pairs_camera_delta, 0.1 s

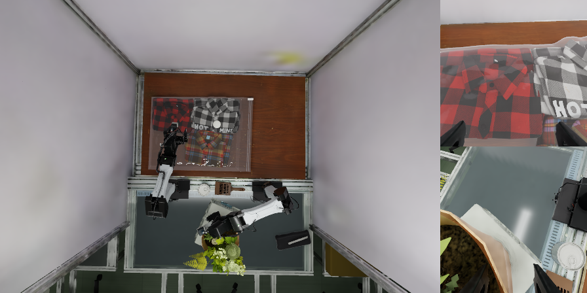R -62 421 1121, -57 36 74, -38 -91 15, 45. L -256 -107 1260, 9 -78 62, 99 12 0, 91. Camera 1387, 0 -5 -100

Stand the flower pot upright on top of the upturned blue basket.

R: position x=+7 y=-5 z=-17 rotation rx=+0.4 ry=+0.8 rz=-0.4 grip=+1 | L: position x=+0 y=+0 z=+0 rotation rx=+0.1 ry=+0.0 rz=+0.0
